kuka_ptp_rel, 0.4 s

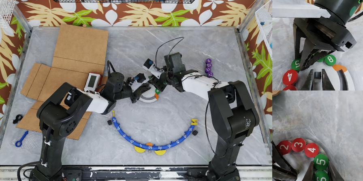R joints 20 116 69 -8 -21 -29, 427 -82 26, 36 53 -77, 83 -56 1, 25. L joints -34 127 58 46 32 14, 382 -59 38, 35 -87 -34, -93 -37 0, 11. Camera -4 -2 854, 41 -1 -91, -1 -100 0

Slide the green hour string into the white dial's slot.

R: PTP_REL {A1 -1.82, A2 5.00, A3 9.35, A4 -11.50, A5 -7.05, A6 -14.21}
R: GRIP(0.0)
L: GRIP(0.0)
